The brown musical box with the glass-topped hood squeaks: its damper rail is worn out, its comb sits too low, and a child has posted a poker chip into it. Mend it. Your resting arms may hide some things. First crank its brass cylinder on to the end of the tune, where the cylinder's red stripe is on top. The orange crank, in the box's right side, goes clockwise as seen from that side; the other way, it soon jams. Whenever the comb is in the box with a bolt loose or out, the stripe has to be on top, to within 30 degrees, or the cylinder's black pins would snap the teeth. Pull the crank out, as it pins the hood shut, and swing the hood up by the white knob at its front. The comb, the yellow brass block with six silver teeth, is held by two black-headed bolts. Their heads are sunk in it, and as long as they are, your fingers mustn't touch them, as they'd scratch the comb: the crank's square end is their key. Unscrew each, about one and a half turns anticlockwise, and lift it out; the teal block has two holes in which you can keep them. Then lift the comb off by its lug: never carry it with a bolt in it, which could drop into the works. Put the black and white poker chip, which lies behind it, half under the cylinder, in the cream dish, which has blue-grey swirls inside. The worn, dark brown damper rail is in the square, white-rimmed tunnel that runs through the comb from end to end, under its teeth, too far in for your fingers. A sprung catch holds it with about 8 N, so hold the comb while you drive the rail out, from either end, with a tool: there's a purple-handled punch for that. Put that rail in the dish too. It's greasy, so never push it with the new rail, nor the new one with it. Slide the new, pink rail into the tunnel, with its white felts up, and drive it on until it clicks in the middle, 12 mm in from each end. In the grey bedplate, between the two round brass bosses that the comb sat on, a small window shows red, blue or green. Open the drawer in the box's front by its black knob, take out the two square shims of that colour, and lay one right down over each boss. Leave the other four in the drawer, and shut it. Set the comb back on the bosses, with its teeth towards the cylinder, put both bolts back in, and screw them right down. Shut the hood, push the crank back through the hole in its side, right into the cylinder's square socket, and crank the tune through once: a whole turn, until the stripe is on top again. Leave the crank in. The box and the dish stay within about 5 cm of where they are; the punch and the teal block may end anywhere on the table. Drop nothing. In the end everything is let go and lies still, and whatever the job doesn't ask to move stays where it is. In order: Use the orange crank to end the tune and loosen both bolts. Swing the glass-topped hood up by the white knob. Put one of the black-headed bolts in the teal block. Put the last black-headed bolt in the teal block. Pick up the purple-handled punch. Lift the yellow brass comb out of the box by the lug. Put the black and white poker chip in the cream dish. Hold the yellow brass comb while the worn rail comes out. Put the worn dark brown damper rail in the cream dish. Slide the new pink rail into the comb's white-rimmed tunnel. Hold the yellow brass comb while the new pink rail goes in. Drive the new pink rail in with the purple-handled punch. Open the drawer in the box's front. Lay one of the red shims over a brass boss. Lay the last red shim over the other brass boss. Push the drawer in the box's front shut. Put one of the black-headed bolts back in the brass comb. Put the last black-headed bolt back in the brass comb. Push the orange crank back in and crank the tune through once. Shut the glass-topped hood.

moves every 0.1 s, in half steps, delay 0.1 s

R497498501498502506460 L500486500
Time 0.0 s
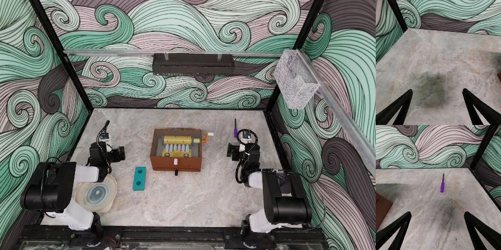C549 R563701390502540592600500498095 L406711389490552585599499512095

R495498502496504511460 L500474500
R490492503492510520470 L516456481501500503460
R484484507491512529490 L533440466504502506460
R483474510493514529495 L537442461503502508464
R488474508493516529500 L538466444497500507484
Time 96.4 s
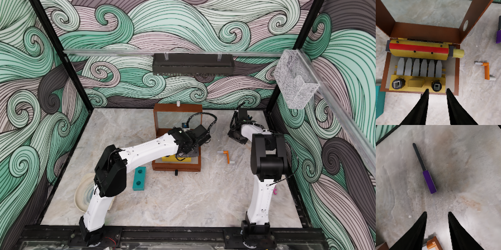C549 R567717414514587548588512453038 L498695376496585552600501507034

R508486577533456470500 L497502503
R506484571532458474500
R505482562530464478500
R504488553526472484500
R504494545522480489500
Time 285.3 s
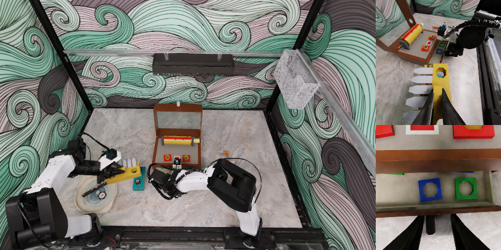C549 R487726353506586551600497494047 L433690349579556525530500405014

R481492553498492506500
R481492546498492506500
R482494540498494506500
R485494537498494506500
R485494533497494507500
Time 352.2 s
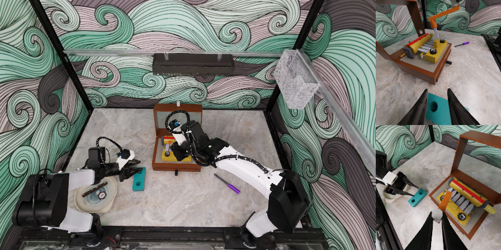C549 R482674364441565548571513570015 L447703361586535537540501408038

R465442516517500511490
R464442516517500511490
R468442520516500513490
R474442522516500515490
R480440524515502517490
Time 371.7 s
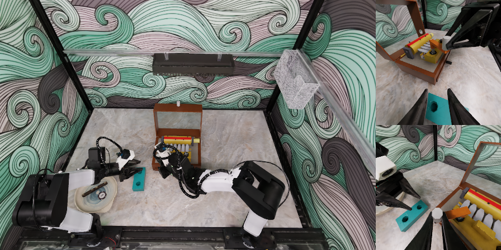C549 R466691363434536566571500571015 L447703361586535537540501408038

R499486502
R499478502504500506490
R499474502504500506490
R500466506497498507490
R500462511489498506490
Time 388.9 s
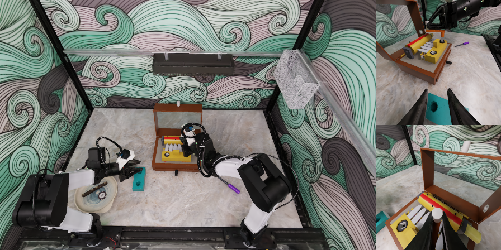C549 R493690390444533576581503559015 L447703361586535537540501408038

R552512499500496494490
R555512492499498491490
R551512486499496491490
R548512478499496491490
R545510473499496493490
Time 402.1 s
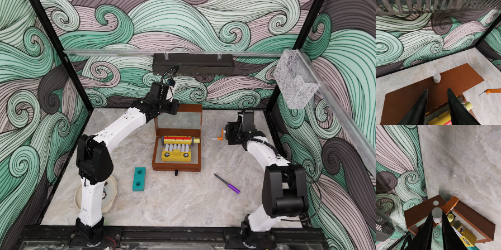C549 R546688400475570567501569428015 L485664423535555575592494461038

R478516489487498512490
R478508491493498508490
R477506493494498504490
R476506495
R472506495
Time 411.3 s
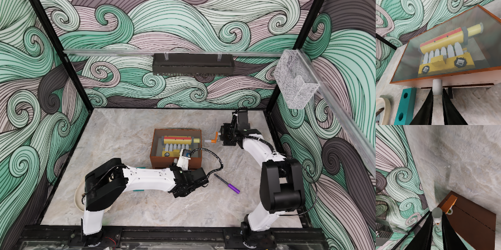C549 R540690399470573562498564423015 L485701362477548584590543500018

L509522506499496491500
L509522506499496491500
L509522506499496491500
L509522506499496491500
L509522506499496491500
L508522507499496491500
L509522506499496491500
L509522506499496491500
L508522507499496491500
L509522506499496491500
R490496498 L507508509497500492521
R481494499 L508496512497502492521
R479494498 L503494510498502495513
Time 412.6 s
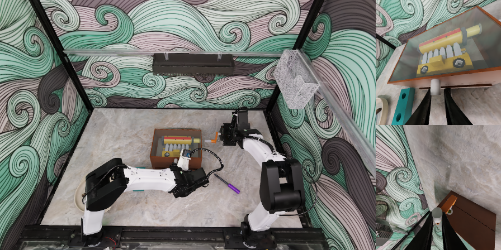C549 R539690399470573562498564423015 L487702362479550584592539499037

R483494500 L493490508
R496498500 L490486503
L490482498
L493470486
L494460476
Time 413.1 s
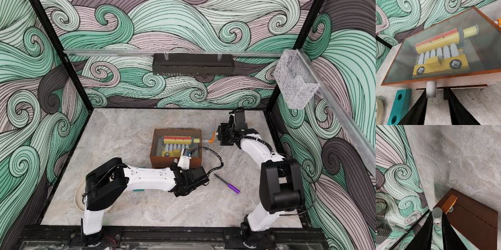C549 R537689399469572562498564424015 L488702363480551584592539498038

L498446462
L496440455
L494440455
L492448467
L482452475
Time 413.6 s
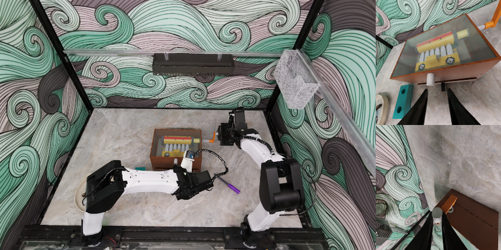C549 R537689399470573562497564423015 L491697356482552584592538496038

L478454480503496503500
L480454481503496503500
L482454480505498504500
L484456481
L481456482505498504500
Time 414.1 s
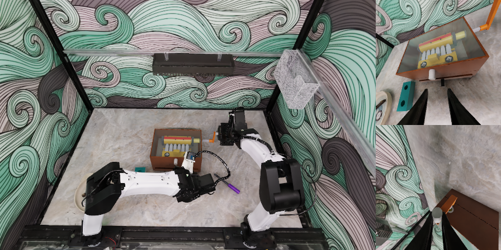C549 R537689399470573562497564424015 L491694353481552583592538497038

L483456484506496502500
L482456486506496502500
L480462490506498502500
L479468494505498504500
L477470497505498504500
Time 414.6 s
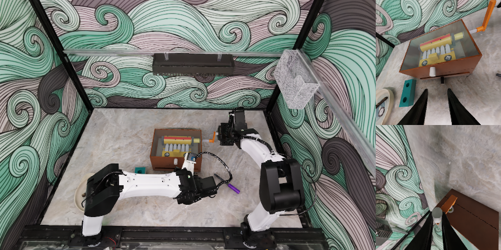C549 R537689399470573562497564424015 L492692351481552583593538497038

L479470498505498504500
L481470499505498504500
L481470499505498504500
L483472500506498502500
L489476500506500502500
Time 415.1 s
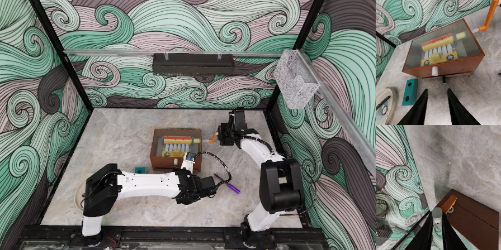C549 R537689399470573562497564424015 L490690350480552583592539498038

L495486502
L499494502
hold
hold
hold
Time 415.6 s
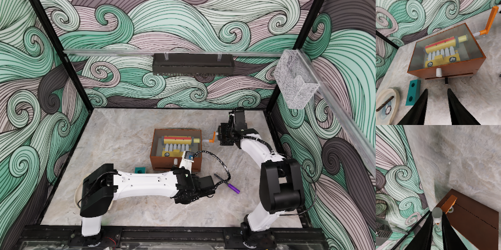C549 R537689399470573562497564423015 L489688350480550584592539499038

L502504501
L502504501
L502504501
L502504501
L502504501
L502504501
R496498500 L500504500
R492498499 L500504500
R487498499 L500504500
R485500500 L500504500
R487500501
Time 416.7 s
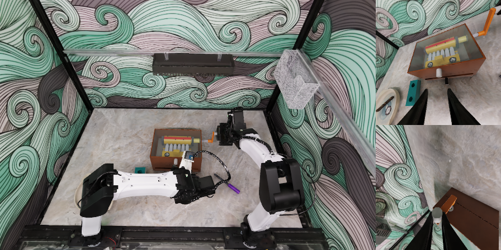C549 R535689399469573562499564423015 L489688351480550584592539499038

R486500503 L500504500
R491504512 L498504499
R493506517 L498504499
R493506519
R491508516 L498504499
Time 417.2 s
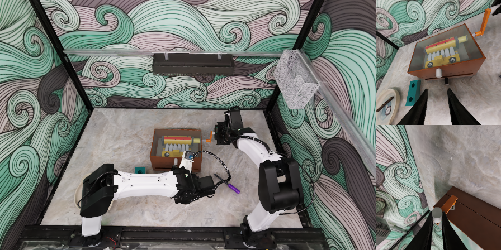C549 R533689400471573562499565424015 L489688351480550584592539499038

R490508513
R486506507 L498504499
R484504502
R485504500
R490502503
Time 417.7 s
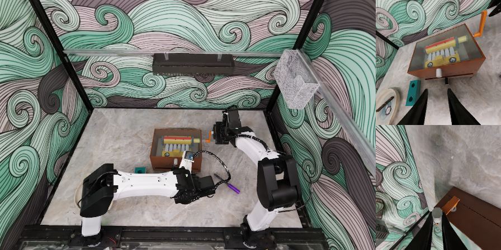C549 R531689401471573562499564423015 L489688351480550584592539499038

R496502505
R498502506
R498502506
R498502506
R498502506
R498500506
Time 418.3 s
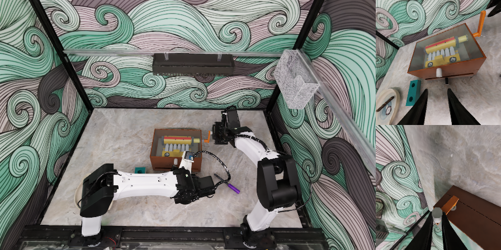C549 R531690401471573561498564423015 L489688350479550584592540499038

R498500506
R499500504
hold
hold
hold
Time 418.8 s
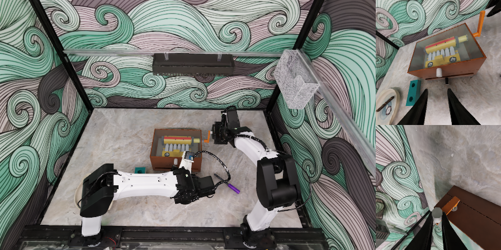C549 R531690401471573562497564423015 L489688350479550584592540499038

R497500501
R496500500
R491500501
R487500501
R485500500
R484500502
R494500509
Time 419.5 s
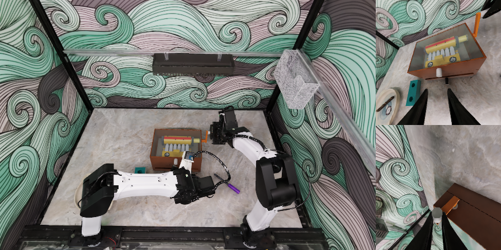C549 R527690401469572562498565424015 L489688350479550584592540499038

R501502513
R500506522
R500508526
R502514533
R502520538
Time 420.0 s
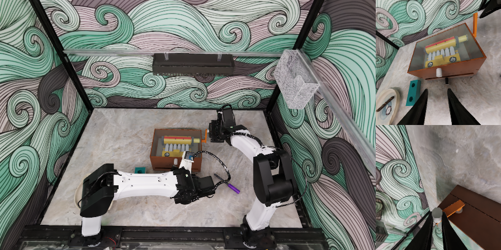C549 R527691405471573563498565424015 L489688350479550584592540499038

R503532542
R503542542
R501550535
R500556528
R500560517
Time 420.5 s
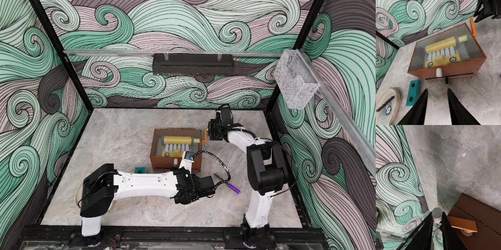C549 R528699413472573562497564423015 L489688350479550584592540499038

R499564508
R500564496
R499566487
R500564472
R500566461
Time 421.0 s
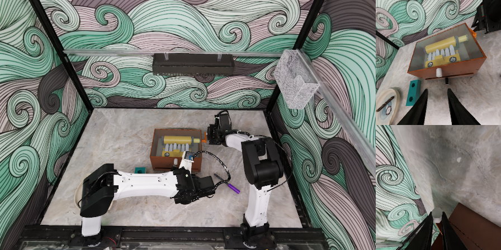C549 R528710413471572563497566425015 L489688350479550584592540499038

R500562446
R500560435492498499490
R498546424491498501490
R500524425
R501508423
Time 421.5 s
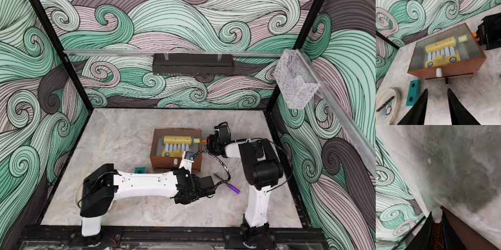C549 R527719403470572563497565424015 L489688350479550584592540499038

R501496423
R500480429
R501468434
R500456440
R501446444
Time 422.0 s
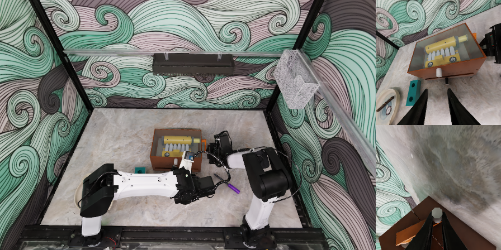C549 R527717390471573562498564423015 L489688350479550584592540499038

R502436458
R503430467
R501426481
R501422492
R501420507
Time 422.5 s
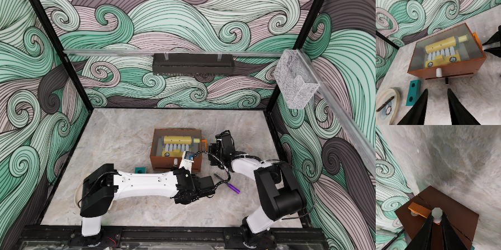C549 R527707384470574561498563422015 L489688350479550584592540499038

R501418520
R501416535
R500414548510500502490
R498418564514500503490
R497426577516498504490
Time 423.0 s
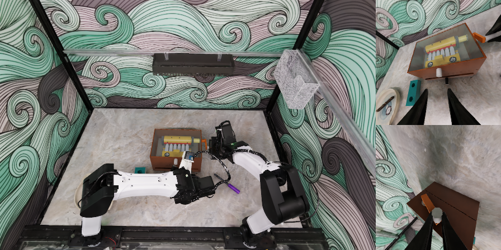C549 R527693390471575560498562421015 L489688350479550584592540499038

R499454579512498503490
R499486558
R497498540
R497500518
R497502514
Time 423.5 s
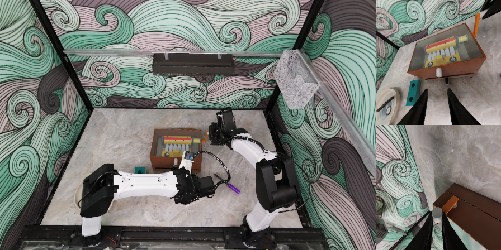C549 R527689401472572563498565424015 L489688350479550584592540499038

R497504512
R498504516
R497504514
R497504507
R497504507
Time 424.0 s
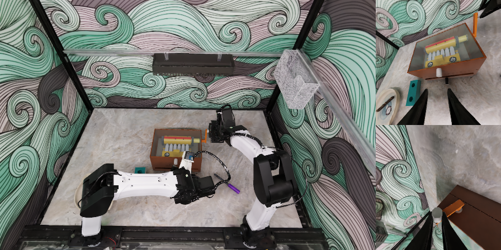C549 R527690404472573563498565424015 L489688350479550584592540499038

R496506509
R497506512
R497504507
R497502503
hold
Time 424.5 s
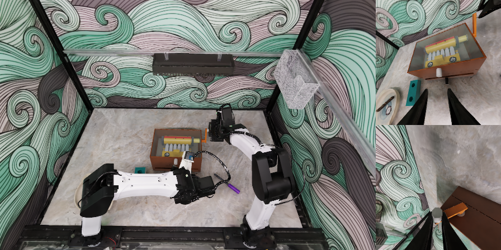C549 R527691406472573563498565424015 L489688350479550584592540499038

hold
R498500499499498502528
R498500499499498502528
R498500499499498502523
R503504499
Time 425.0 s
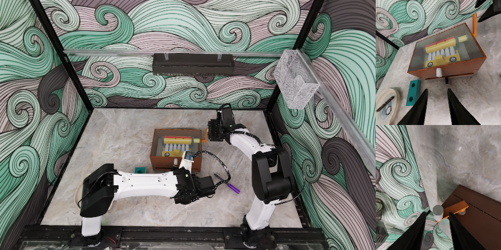C549 R526690406469572562498565424042 L489688350479550584592540499038

R505506498
R505506498
R513504499
R520504497
R538504496
R550502494
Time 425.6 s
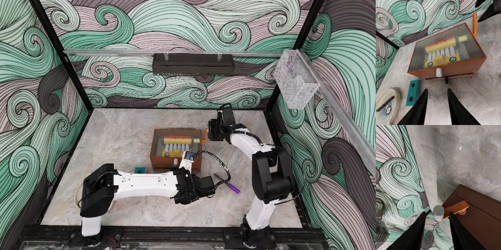C549 R528690407469572562497565424042 L489688350479550584592540499038

R542502493
R536500486
R528496483497496497500
R529494481497496497500
R527490481
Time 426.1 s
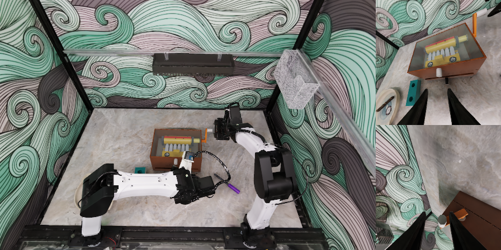C549 R536691408471572563496564424042 L489688350479550584592540499038

R523486481
R520482482
R519478484
R521476485
R517476485
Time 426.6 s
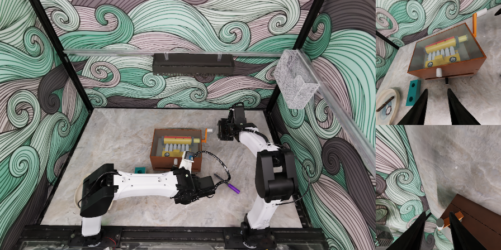C549 R539691407471573561497563423042 L489688350479550584592540499038

R510476487
R504476489
R503476488
R503476488
R504476491
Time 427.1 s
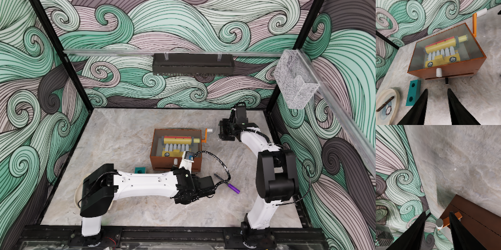C549 R540691407471574561497563422042 L489688350479550584592540499038

R503480493
R502490494
hold
R501504498
hold
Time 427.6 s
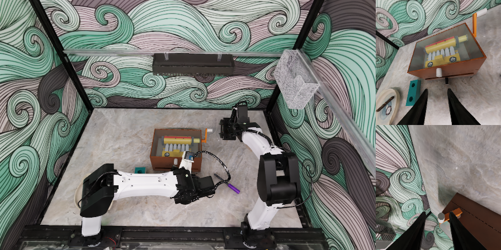C549 R541688406471573562498564424042 L489688350479550584592540499038

hold
hold
hold
hold
hold
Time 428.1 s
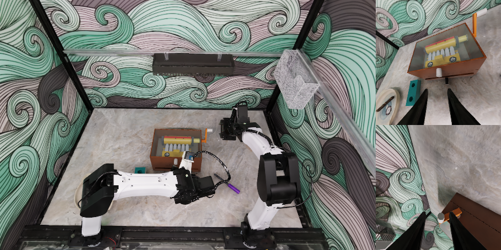C549 R541688406471573562498564423042 L489688350479550584592540499038

hold
hold
hold
hold
hold
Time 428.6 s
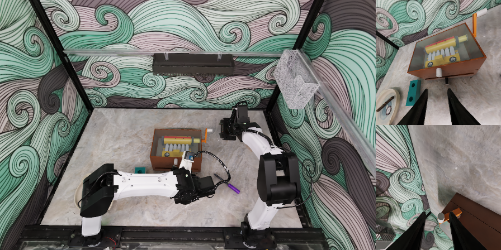C549 R541688406471573562498564423042 L489688350479550584592540499038

hold
hold
